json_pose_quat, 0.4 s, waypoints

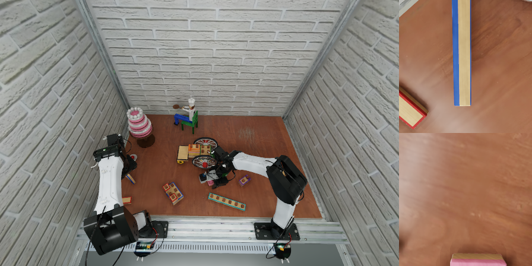R 223 -10 20, -17 40 -90, 94 34 -3, 53. L 216 409 160, 15 21 -97, 77 -64 -1, 41. Camera -115 67 889, 62 0 -79, 1 -100 1
{"right": {"position": [0.223, -0.010, 0.020], "rotation": [0.191, -0.560, -0.797, -0.118], "gripper": 0.053}, "left": {"position": [0.216, 0.409, 0.160], "rotation": [0.061, -0.897, -0.422, -0.114], "gripper": 0.041}}

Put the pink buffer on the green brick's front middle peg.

{"right": {"position": [0.230, -0.005, 0.021], "rotation": [0.190, -0.558, -0.798, -0.127], "gripper": 0.000}, "left": {"position": [0.215, 0.409, 0.160], "gripper": 0.040}}
